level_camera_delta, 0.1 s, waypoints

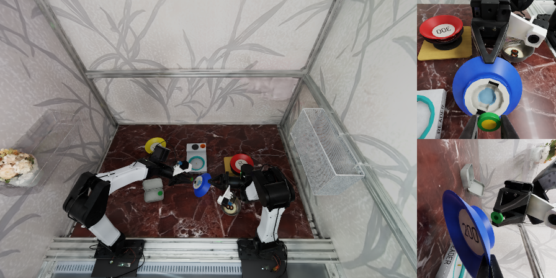R 3 803 380, -99 8 9, -8 -100 3, 3. L -100 790 386, 84 53 -8, -6 -5 -100, 23. Camera 905, -1 78 63, 100 1 0

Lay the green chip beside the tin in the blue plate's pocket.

R500500500500500500497 L506498501503504494495
